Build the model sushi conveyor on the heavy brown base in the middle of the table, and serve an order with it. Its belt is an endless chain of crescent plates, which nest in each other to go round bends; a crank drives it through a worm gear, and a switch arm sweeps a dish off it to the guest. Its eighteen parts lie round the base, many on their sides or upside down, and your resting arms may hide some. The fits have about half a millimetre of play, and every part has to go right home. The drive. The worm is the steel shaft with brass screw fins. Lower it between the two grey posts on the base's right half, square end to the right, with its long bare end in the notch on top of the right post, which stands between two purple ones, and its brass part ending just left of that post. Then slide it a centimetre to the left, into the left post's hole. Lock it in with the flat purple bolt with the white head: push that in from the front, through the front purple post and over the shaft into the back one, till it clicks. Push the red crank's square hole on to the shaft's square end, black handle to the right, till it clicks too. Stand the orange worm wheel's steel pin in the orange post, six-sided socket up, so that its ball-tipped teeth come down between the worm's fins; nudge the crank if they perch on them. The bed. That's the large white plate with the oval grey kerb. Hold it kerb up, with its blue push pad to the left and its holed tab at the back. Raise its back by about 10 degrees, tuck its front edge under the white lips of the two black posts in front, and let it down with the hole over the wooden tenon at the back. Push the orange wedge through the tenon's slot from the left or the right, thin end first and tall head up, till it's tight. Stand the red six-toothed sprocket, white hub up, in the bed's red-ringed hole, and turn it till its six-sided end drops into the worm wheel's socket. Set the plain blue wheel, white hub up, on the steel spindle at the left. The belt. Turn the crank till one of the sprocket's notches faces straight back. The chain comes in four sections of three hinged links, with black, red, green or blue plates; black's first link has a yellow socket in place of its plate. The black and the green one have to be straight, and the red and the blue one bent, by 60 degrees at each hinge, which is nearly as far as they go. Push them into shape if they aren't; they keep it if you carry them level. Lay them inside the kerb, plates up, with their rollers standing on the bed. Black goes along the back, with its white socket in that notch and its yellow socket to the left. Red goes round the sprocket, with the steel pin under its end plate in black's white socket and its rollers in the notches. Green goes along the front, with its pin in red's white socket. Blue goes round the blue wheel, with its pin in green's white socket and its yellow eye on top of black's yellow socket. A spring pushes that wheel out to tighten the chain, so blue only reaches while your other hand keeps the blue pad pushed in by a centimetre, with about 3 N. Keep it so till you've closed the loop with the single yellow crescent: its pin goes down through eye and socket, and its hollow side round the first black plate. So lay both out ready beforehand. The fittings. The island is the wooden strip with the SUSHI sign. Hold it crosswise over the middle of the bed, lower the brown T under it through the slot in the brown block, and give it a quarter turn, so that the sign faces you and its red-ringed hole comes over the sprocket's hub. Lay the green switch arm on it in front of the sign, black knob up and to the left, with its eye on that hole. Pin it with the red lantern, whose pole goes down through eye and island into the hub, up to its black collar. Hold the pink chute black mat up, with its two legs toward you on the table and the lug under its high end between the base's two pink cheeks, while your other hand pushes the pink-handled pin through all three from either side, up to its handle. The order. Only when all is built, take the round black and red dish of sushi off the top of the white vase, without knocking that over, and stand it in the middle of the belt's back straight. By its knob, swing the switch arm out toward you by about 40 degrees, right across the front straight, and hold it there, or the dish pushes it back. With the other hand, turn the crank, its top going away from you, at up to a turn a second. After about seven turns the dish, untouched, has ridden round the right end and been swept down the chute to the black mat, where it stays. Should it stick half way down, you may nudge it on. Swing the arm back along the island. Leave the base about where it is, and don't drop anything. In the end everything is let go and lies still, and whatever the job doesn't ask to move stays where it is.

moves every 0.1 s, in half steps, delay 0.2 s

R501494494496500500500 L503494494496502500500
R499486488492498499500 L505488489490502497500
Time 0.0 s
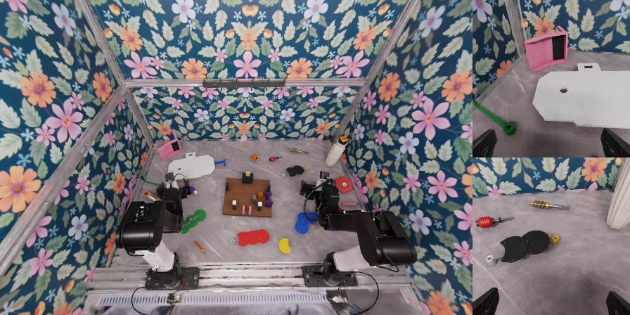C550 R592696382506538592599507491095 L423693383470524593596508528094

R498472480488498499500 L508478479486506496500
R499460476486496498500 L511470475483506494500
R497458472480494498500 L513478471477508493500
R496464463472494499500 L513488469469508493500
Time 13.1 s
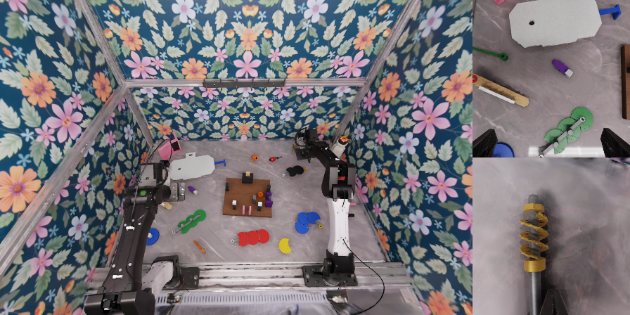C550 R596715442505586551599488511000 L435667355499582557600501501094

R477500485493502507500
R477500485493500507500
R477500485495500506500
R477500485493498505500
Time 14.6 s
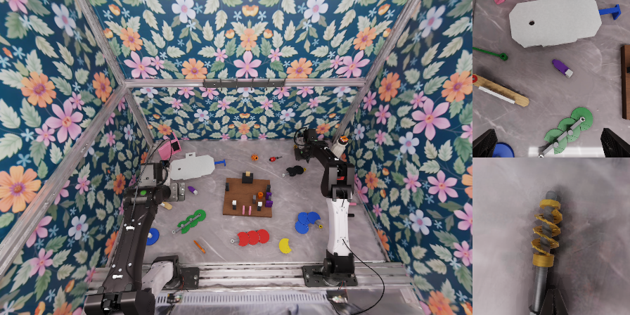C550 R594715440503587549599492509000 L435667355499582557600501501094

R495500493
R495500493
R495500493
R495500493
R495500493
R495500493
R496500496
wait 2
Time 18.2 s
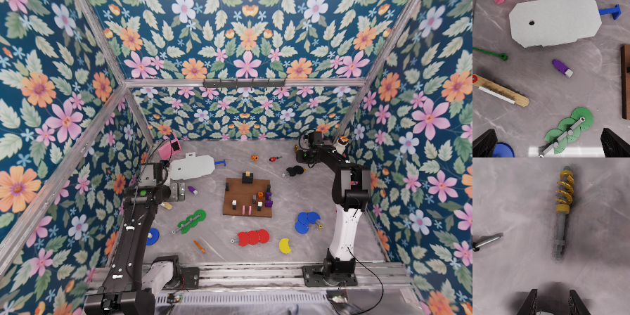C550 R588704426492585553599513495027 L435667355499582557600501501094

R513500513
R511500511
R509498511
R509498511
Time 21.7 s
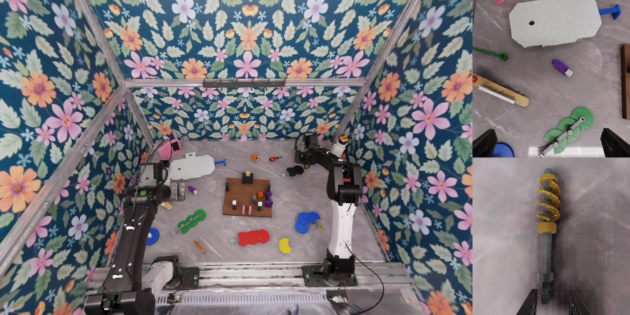C550 R591715433497583555598513487027 L435667355499582557600501501094

R494502501
R494502501
R494502501
R494502501
R494500501
R494500499
R494500499
R496500500
R496500500
R496500500
R496500500
R496500500
R496500500
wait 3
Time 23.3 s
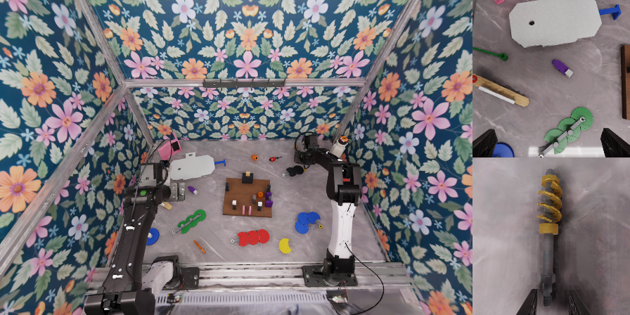C550 R590715434497583555598513487027 L435667355499582557600501501094

hold
hold
R500500500500502500472
R500500500500502500472
R500500500500500500490
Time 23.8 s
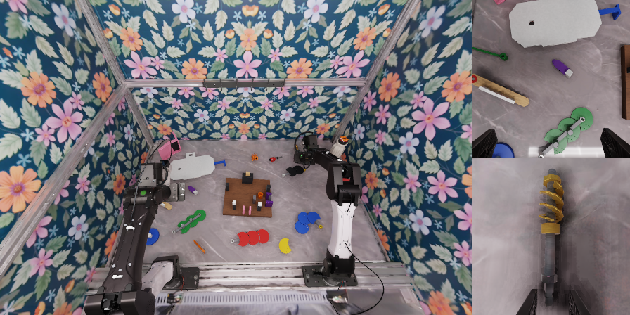C550 R590715434497583555598513487010 L435667355499582557600501501094

R500500498500500500493
R500500498500500500493
R502500498500500500493
R502500498
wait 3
R500482498
R500464498
R500452498
R500438498
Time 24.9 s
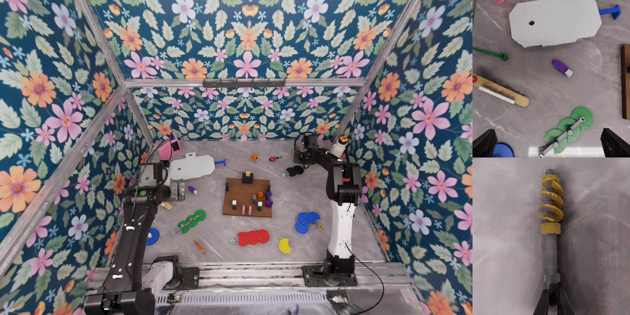C550 R590715433497584555598513486008 L435667355499582557600501501094

R498426498502498500493
R496416496504494500493
R488400483504484500493
R477384469504476500493
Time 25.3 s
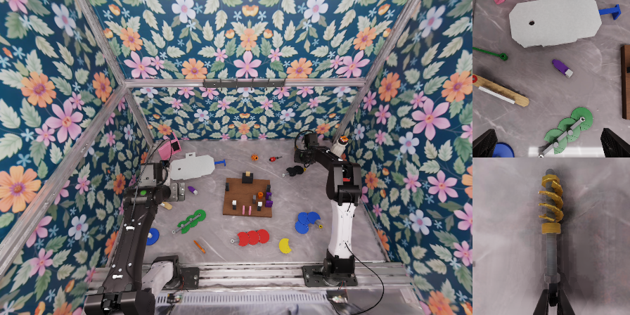C550 R590713432497586551598512486008 L435667355499582557600501501094

R464366446502458498493
R449360428500444498493
R434370400494428499493
R423390375486418498493
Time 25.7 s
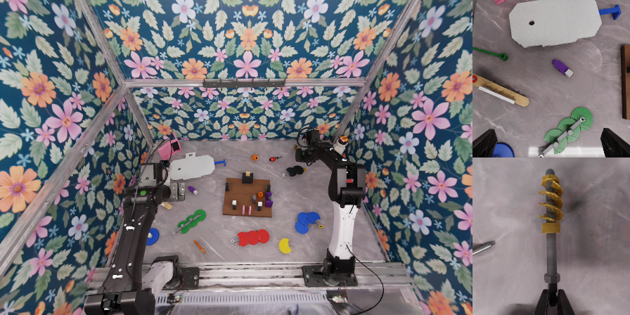C550 R587702426492587548599511498008 L435667355499582557600501501094

R413412354480408498493
R411428341476404497493
R410440333474400499493
R414444328472400499493
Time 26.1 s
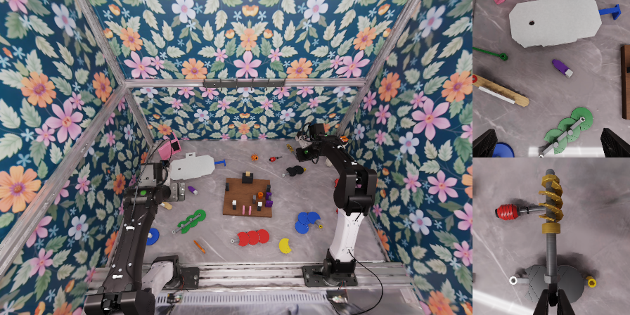C550 R577688411478591536593509535008 L435667355499582557600501501094

R417448324472400501493
R417448322472400501493
R422454329475404503493
R427462335475408505493
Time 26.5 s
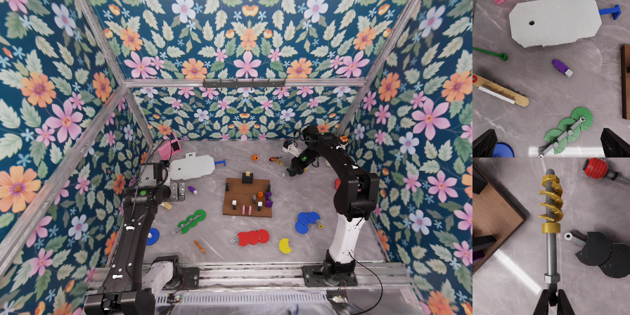C550 R564685389471595509568513572008 L435667355499582557600501501094

R444482353477422506493
R456502366477432506493
R473520398481454506493
R482526428487470507493
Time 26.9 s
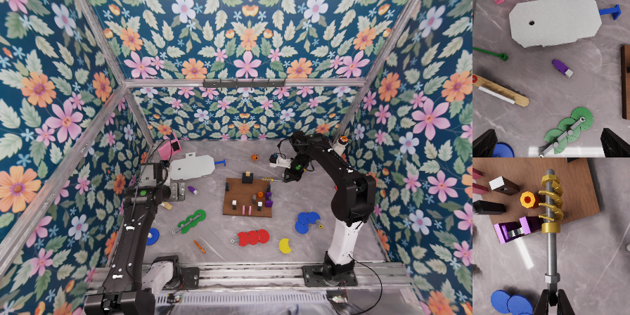C550 R554685371474596489533520592008 L435667355499582557600501501094

R489518455493484507493
R491510471499490510493
R490494479499494510493
R492490479499496508493
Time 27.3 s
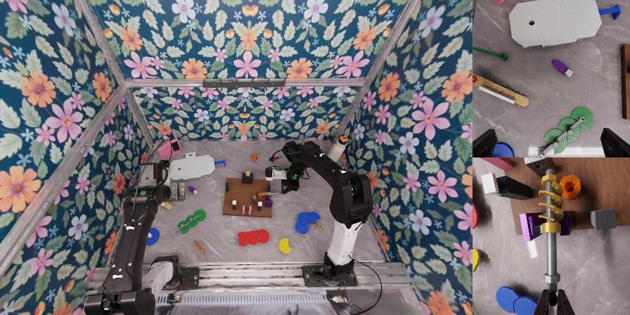C550 R552692364476595481523525594008 L435667355499582557600501501094

R494488479497496506493
R494488479497496506493
R494488479497496506493
R494488479497498506493
R496488479495498506493
R496488479495498506493
R496488479495498506493
R496488479495498506493
R496488479495498506493
R496488479495498506493
R496488479
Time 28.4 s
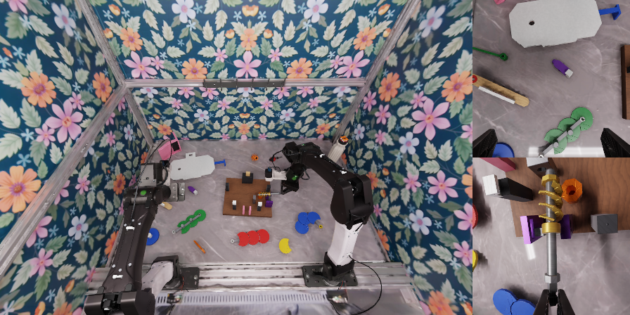C550 R552692364475595481521525595008 L435667355499582557600501501094

R498486484
R497488488
R499490490
R499492490
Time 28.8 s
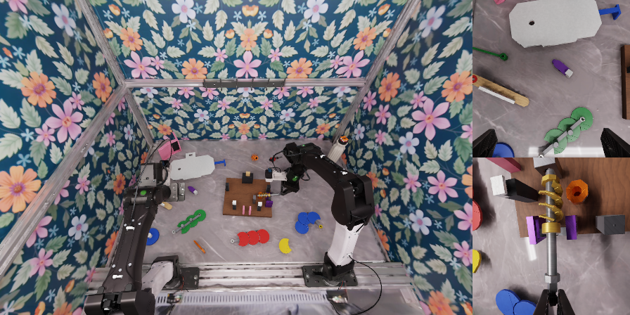C550 R551691363473594481521525595008 L435667355499582557600501501094

R499494490
R499494490
R499494490
R499494490
R499494490
R499494490
R501494492
R501494494
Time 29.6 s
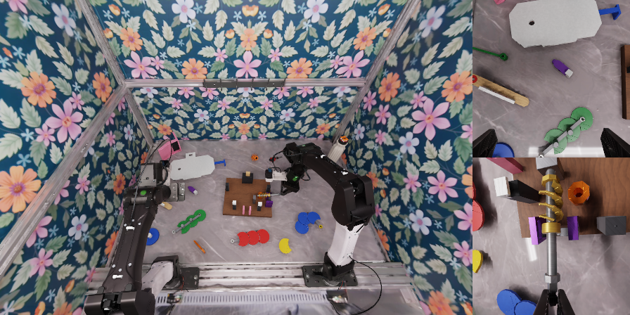C550 R551691363473594480520526594008 L435667355499582557600501501094

hold
hold
hold
hold
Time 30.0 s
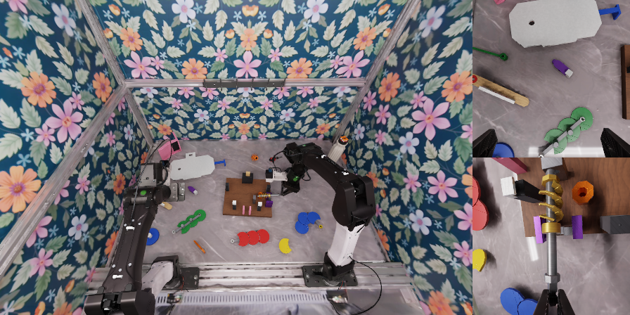C550 R551690362473594479520527594008 L435667355499582557600501501094

R498514502
R496528502
R496534504498500500493
R493536507
R495526513
R495524511
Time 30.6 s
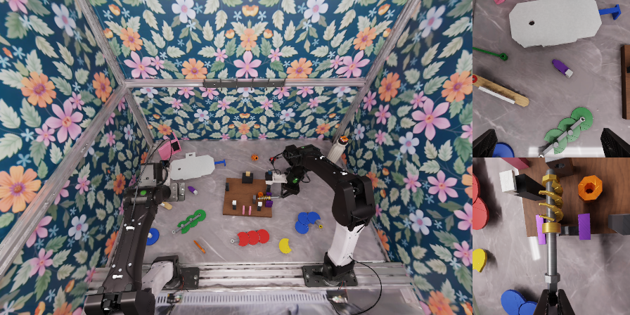C550 R551693361473594478520528594008 L435667355499582557600501501094

R497520510
R497518508
R497518508
R497518508
